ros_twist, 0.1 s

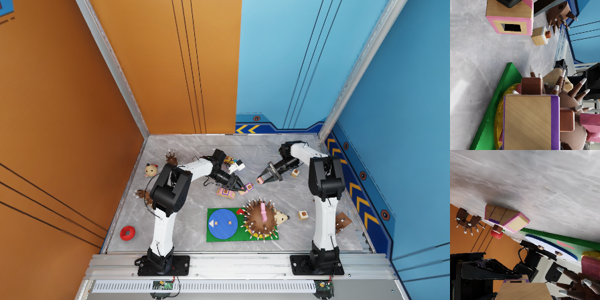R 354 -121 90, -28 79 -54, -71 -55 -44, 31. L 293 -23 105, -34 -85 -40, -40 -25 88, 31. Camera -124 56 884, 65 0 -76, 0 -100 -1

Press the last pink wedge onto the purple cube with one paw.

right_twist: {linear: {x: -0.020, y: 0.024, z: 0.000}, angular: {x: 0.06, y: 0.00, z: 0.01}}
right_gripper: {position: 0.000}
left_twist: {linear: {x: 0.000, y: 0.000, z: 0.000}, angular: {x: 0.00, y: 0.00, z: 0.00}}
left_gripper: {position: 0.000}
